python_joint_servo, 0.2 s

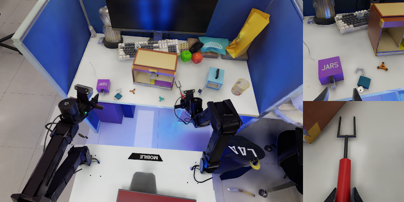R joints 12 107 29 50 -4 -1, 405 -211 11, 83 24 -50, 27 -96 -1, 14. L joints -2 37 26 -9 10 5, 288 274 200, 92 -20 -34, -21 -98 1, 27. Camera -118 -21 908, 48 1 -88, 6 -100 2
right.servo_j([0.216, 1.872, 0.502, 0.877, -0.073, -0.019])
right.gripper.move(0.014)
left.servo_j([-0.034, 0.650, 0.460, -0.157, 0.178, 0.081])
left.gripper.move(0.027)

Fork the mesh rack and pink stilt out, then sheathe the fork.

right.servo_j([0.216, 1.868, 0.502, 0.871, -0.073, -0.019])
right.gripper.move(0.003)
left.gripper.move(0.028)
